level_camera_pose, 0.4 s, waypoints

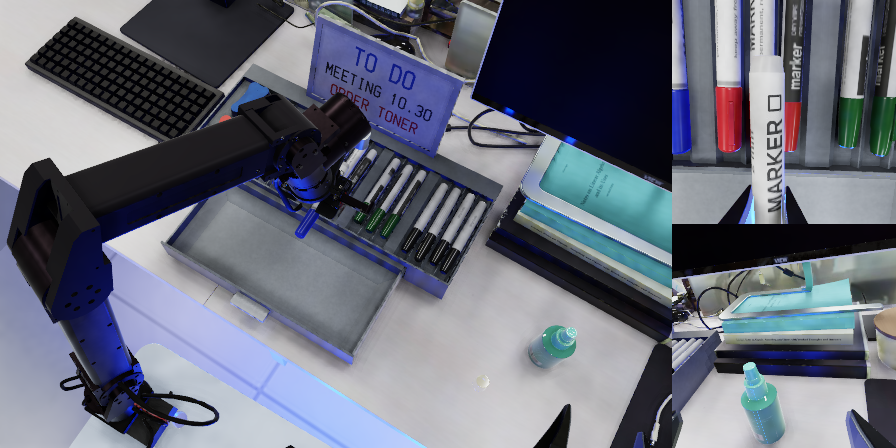R 305 702 79, 30 8 95, 94 17 -31, 88. L -21 752 403, 13 97 23, 87 0 -49, 14. Camera 867, 0 90 43, 100 0 0
R576676270530508595594517469088 L495688351513597523587500451014

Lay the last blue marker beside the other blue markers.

R576676270530507595594517469088 L475688381513597522586501449000
